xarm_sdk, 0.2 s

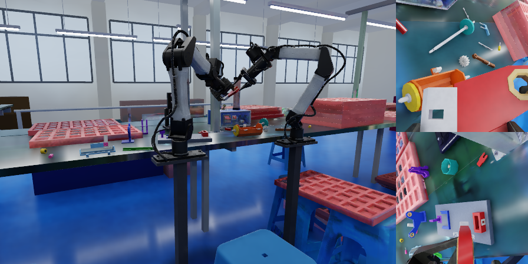R 259 -131 286, 61 43 -66, -29 -66 -70, 41. L 260 -70 243, 42 -80 -42, -40 -58 71, 64. Camera -882 649 288, 89 -42 -18, -43 -90 0
right.set_servo_cartesian([259.4, -131.4, 286.4, -133.5, -16.1, -39.9])
right.set_gripper_position(368)
left.set_servo_cartesian([260.3, -70.2, 242.7, 121.0, -34.5, 8.6])
left.set_gripper_position(575)

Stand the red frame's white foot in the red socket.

right.set_servo_cartesian([267.6, -127.6, 280.1, -132.9, -16.0, -40.6])
right.set_gripper_position(360)
left.set_gripper_position(215)
